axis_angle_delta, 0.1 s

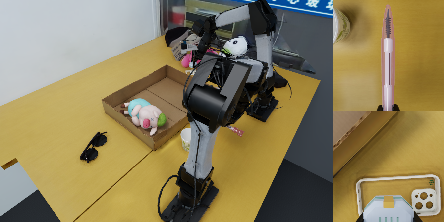R 409 -311 100, 25 26 -93, 68 -73 -2, 44. L 39 31 124, 20 -2 -98, -6 -100 1, 10. Camera -134 586 651, 48 -58 -66, -77 -64 1

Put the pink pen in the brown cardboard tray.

right position: 0.6 1.2 1.8; rotation: -0.04 -0.03 -1.00 11.0; gripper: 3.7
left position: 3.5 -0.3 1.0; rotation: 0.76 -0.09 0.64 1.4; gripper: 0.3
